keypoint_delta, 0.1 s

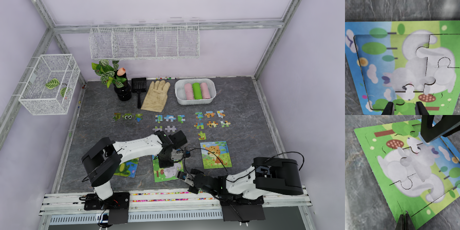R 50 951 244, -68 60 41, 33 -24 91, 0. L -32 921 310, 2 100 2, 14 2 -99, 23. Camera 970, 0 85 53, 100 0 0

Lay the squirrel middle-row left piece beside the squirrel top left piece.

R500500500502504498502504498 L499511496503501506503501497
